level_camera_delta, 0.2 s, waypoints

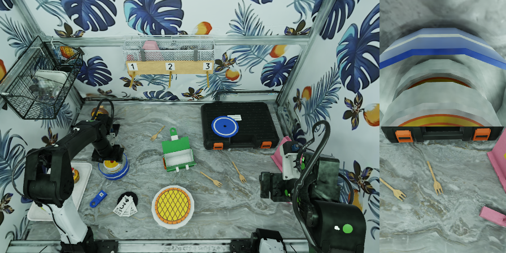R 252 569 264, -1 76 65, 100 0 1, 94. L -345 835 474, 1 100 3, 100 -1 -4, 77. Camera 898, 0 78 63, 100 0 0

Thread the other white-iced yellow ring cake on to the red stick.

R499501500500500502500 L500511498497501500505
